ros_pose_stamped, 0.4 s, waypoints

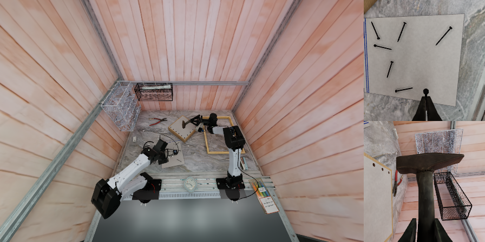R 463 -40 176, 14 99 1, 10 -2 100, 21. L 171 169 89, 25 -28 -93, -95 -24 -18, 1. Camera -114 66 878, 63 -2 -77, -2 -100 1
right_pose: {position: {x: 0.4626, y: -0.0398, z: 0.1758}, orientation: {x: 0.083, y: 0.698, z: 0.711, w: 0.014}}
right_gripper: {position: 0.0211}
left_pose: {position: {x: 0.1711, y: 0.1695, z: 0.0893}, orientation: {x: 0.764, y: -0.616, z: 0.189, w: 0.033}}
left_gripper: {position: 0.0013}

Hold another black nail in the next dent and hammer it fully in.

right_pose: {position: {x: 0.4609, y: -0.0406, z: 0.1748}, orientation: {x: 0.086, y: 0.699, z: 0.710, w: 0.013}}
right_gripper: {position: 0.0000}
left_pose: {position: {x: 0.2119, y: 0.1403, z: 0.1251}, orientation: {x: 0.778, y: -0.506, z: 0.360, w: 0.091}}
left_gripper: {position: 0.0000}
